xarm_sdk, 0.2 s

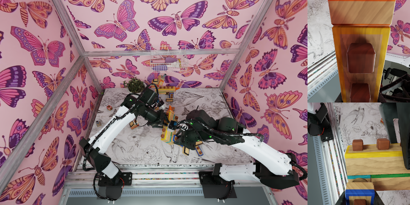R 121 -44 314, 15 60 -78, 96 -27 -2, 31. L 199 -3 307, -20 -75 -63, -15 -61 78, 31. Camera -121 59 908, 62 1 -79, -1 -100 -2
right.set_servo_cartesian([121.4, -43.6, 313.8, -178.5, -38.3, 73.1])
right.set_gripper_position(287)
left.set_servo_cartesian([198.6, -3.3, 306.8, 129.1, 0.5, -14.2])
left.set_gripper_position(291)

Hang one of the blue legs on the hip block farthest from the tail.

right.set_servo_cartesian([120.7, -40.5, 311.8, -178.5, -37.5, 73.7])
right.set_gripper_position(0)
left.set_servo_cartesian([198.6, -3.6, 307.2, 129.1, 0.4, -14.4])
left.set_gripper_position(0)
